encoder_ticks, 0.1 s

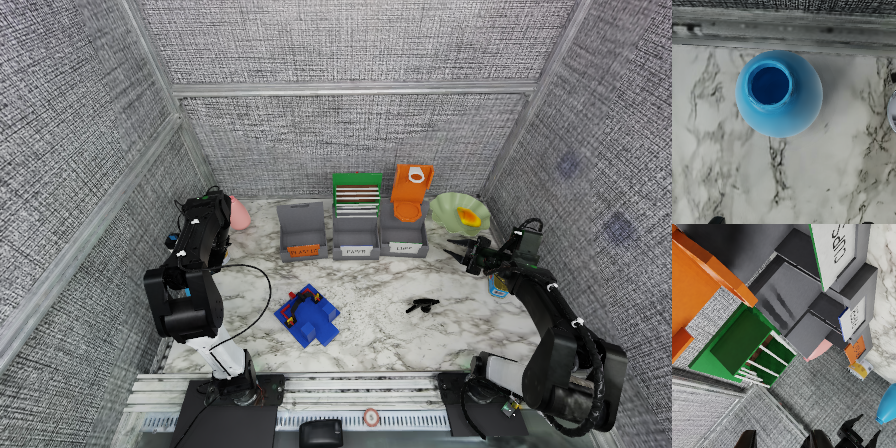R joints -19 68 41 -14 -56 102, 323 -267 204, 67 64 -37, -68 34 -65, 24. L joints 10 96 85 -77 -23 -81, 292 430 174, -5 41 -91, 100 5 -3, 60. Camera -156 56 856, 66 1 -75, -1 -100 -2
1834,2817,2513,1892,1408,3204,24,2167,3144,3019,1175,1781,1122,60

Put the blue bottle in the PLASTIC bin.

1834,2817,2513,1892,1408,3204,25,2206,3100,2989,1218,1749,1191,60
